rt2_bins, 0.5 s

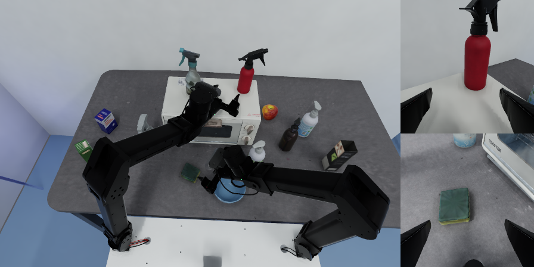R 247 21 74, 39 64 -66, 86 -51 1, 92. L 451 -36 262, 82 -55 -15, -55 -83 2, 83. Camera -125 41 845, 56 1 -83, 3 -100 1

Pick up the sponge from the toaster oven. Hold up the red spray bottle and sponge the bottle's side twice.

0 129 139 126 125 131 138 0 136 116 131 130 129 121 27
